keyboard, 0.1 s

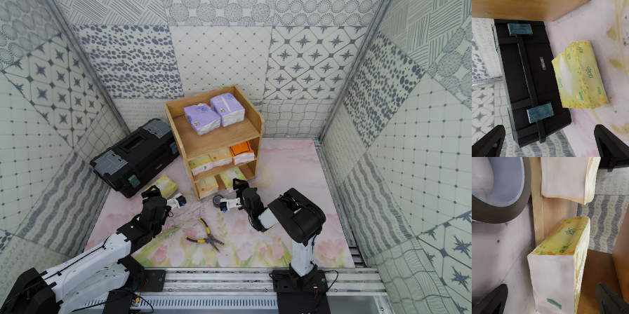R 7 833 479, -40 39 83, -17 -92 35, 87. L -329 750 391, -28 43 86, 13 90 -41, 90. Camera 881, 0 78 63, 100 0 0

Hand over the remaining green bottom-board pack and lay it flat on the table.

R> a3 w8 L> d16 r8 s14 i2 e8
